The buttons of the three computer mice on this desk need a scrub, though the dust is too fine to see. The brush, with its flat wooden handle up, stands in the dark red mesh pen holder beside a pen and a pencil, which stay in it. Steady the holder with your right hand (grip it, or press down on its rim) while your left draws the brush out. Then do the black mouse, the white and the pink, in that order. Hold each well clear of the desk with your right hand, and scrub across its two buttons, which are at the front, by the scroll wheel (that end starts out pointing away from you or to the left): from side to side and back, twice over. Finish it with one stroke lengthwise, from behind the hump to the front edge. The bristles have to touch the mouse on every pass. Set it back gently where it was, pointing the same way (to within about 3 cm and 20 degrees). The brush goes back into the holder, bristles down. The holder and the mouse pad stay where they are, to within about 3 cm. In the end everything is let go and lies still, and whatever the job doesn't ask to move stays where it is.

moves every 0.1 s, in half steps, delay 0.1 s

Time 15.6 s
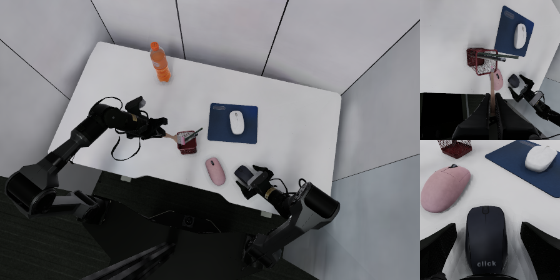C573 R537772295446558560574500567088 L460717320553584505583446514005

R497506495
R497506495
R499506496
R497504495
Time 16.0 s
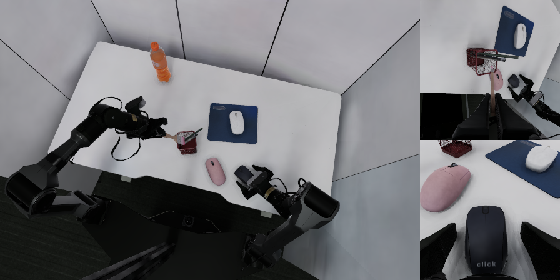C573 R537772295446559560574499568088 L460717320553584505583446514005

R497502495
R497502497
R499500497
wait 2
R498500499499500502460
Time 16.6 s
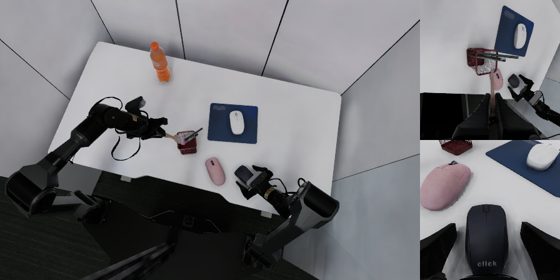C573 R537773295446560560574499568088 L460717320553584505583446514005

R500500500499500502460
R500500500499500502460
R498500499500500500460
R498500499500498500460
